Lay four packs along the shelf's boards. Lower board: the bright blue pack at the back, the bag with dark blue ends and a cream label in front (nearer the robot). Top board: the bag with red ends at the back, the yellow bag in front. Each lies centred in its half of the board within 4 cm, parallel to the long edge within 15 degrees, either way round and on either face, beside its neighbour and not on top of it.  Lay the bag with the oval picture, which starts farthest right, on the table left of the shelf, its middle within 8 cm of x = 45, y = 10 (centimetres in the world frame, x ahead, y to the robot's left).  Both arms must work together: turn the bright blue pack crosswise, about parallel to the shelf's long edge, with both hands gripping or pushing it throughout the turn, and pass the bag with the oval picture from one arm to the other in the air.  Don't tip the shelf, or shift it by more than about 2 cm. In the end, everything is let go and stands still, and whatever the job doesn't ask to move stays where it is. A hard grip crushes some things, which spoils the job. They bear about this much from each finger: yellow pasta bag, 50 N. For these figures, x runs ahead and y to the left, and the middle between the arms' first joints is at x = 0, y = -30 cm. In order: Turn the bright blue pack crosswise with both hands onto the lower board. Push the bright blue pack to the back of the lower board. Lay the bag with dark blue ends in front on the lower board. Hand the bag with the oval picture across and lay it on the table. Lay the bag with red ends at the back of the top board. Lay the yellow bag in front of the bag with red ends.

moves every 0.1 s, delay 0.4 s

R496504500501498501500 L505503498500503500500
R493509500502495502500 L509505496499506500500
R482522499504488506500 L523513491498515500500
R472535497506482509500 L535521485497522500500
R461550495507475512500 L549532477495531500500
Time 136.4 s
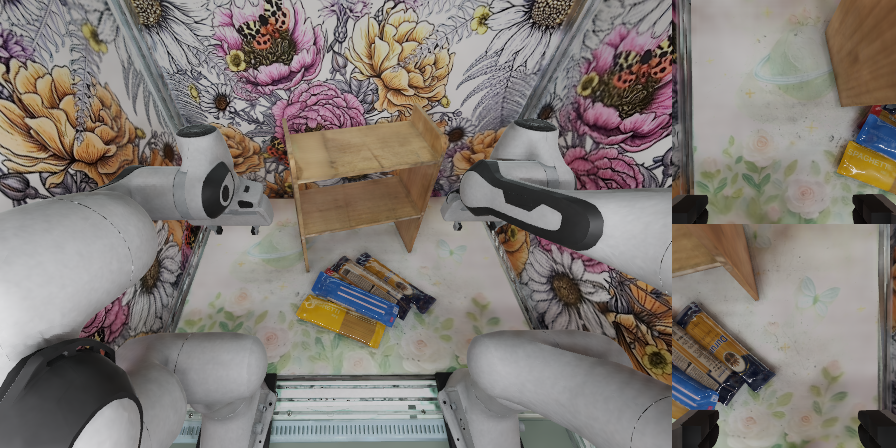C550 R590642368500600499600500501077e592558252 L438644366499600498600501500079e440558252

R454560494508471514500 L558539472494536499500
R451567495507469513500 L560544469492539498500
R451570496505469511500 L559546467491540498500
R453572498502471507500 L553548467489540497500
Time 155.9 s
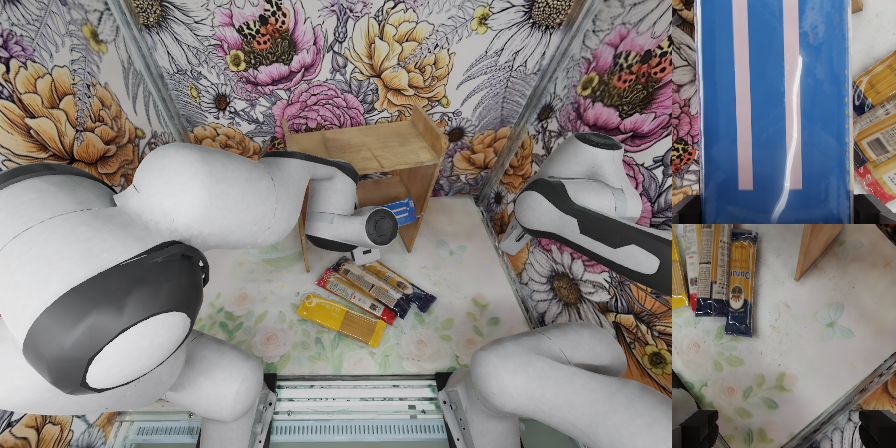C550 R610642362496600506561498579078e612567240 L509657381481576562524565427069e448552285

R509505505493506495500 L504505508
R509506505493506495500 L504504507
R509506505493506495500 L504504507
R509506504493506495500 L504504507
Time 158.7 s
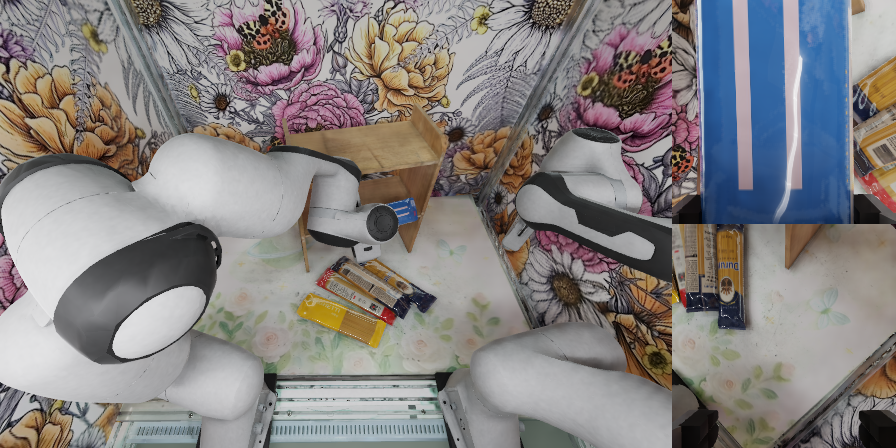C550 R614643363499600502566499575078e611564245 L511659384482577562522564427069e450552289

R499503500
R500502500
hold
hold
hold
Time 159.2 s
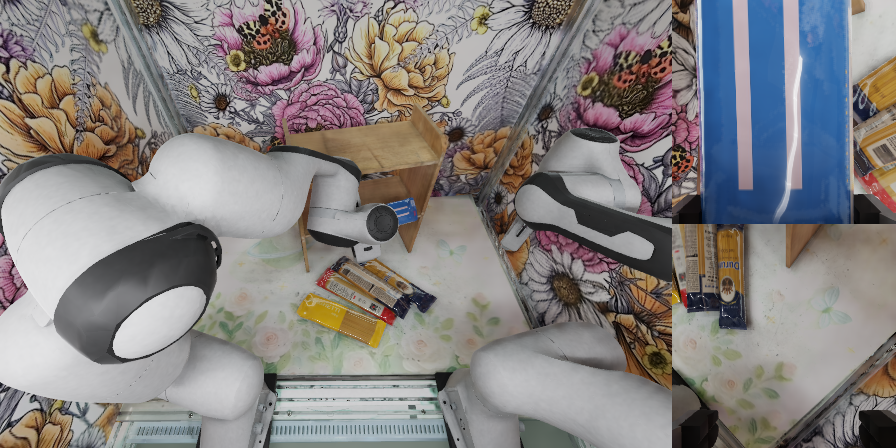C550 R613643363500600501566500575078e611564245 L510659384482577562522564427069e450552289

hold
L498499505
L497499510
L495499517
L495500523
L496501526
L498502528
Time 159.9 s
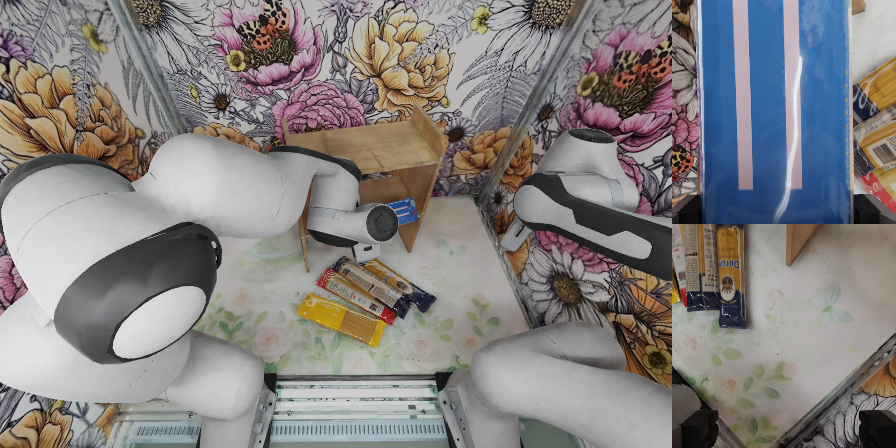C550 R613644363500600500567500575078e611564246 L510659385482577562522564427069e450552290

L501506526
L503509524
L505510519497500500490
L506510515497500500490
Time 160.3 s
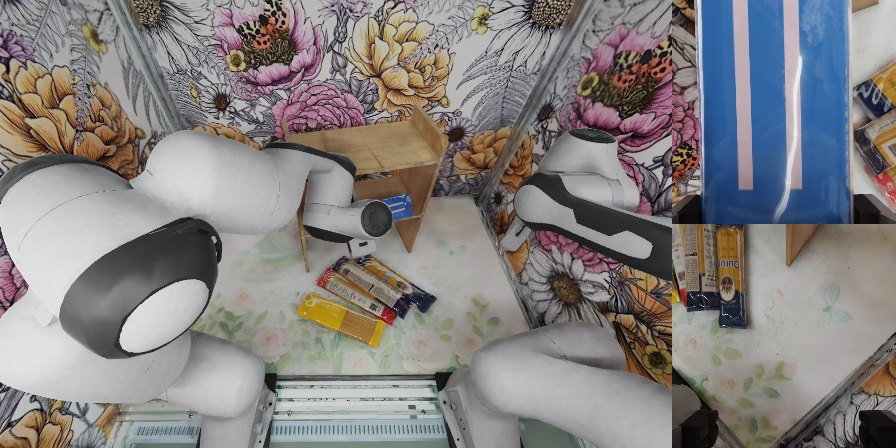C550 R613644363500600500567500575078e612564246 L508658388482576563522565428069e450552290

L506508513
L506507511
L505507510498501500514
L505506510498501500510
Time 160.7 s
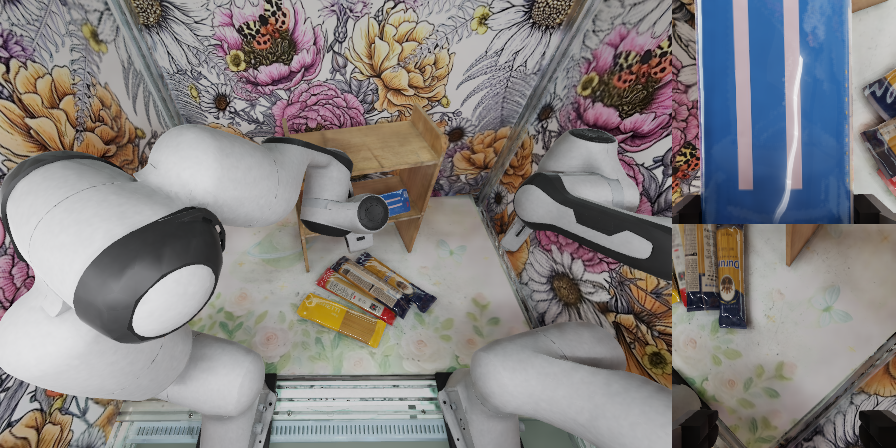C550 R613644363500600500567500575078e612564246 L506658392482575563523566428069e450552292

L505507510498501500510
L504507510498500501505
L502510508497500501500
L502510508497500501500
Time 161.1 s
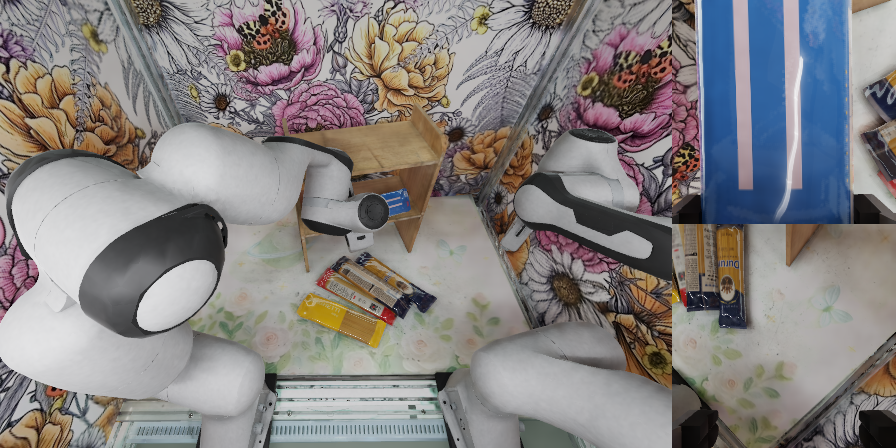C550 R613644363500600500567500575078e612564246 L507658393482576563523566428071e450552293

L502510508497500501500
L503510502497500501500
L505510496497500501500
L508510485498499500500
